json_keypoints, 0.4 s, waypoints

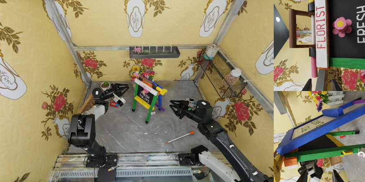R 258 -151 294, 72 65 -26, -30 -5 -95, 35. L 373 134 334, 32 -94 16, 16 -11 -98, 29. Camera -140 64 889, 65 0 -76, -1 -100 -1
{"right": {"points": [172.0, -228.9, 325.3, 266.4, -150.0, 320.0, 249.6, -152.7, 267.4]}, "left": {"points": [334.7, 246.1, 314.2, 376.5, 131.1, 309.5, 368.5, 136.7, 357.8]}}

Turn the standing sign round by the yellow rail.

{"right": {"points": [177.1, -224.8, 247.6, 266.0, -177.6, 176.5, 224.7, -187.2, 140.3]}, "left": {"points": [293.5, 214.3, 273.9, 326.3, 101.4, 239.3, 329.7, 98.2, 288.7]}}
